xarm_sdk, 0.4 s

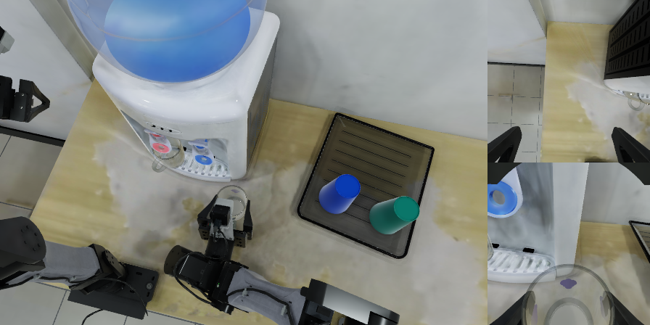R 218 79 78, 98 1 -22, 3 -100 7, 73. L 272 485 296, 44 -1 -90, 3 -100 2, 92. Camera 58 14 806, 34 8 -94, 22 -97 0
right.set_servo_cartesian([218.1, 79.1, 78.0, 163.5, -76.8, 17.6])
right.set_gripper_position(672)
left.set_servo_cartesian([272.1, 485.3, 295.6, 178.5, -26.2, 2.2])
left.set_gripper_position(850)

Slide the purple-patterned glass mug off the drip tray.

right.set_servo_cartesian([257.3, 19.9, 99.7, 178.7, -80.5, -3.7])
right.set_gripper_position(489)
left.set_servo_cartesian([272.1, 485.1, 295.7, 178.5, -26.2, 2.2])
